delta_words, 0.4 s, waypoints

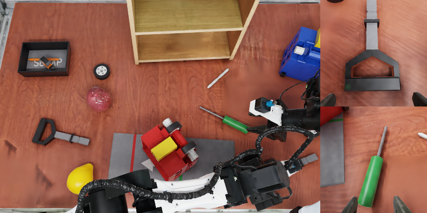R 267 807 278, -73 66 18, 24 0 97, 45. L 290 821 124, 61 76 23, 35 0 -94, 94. Camera 855, 0 93 37, 100 0 0

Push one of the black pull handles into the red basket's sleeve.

R left 1 away 1 tipleft 1 open 1 L right 9 away 5 tipright 1
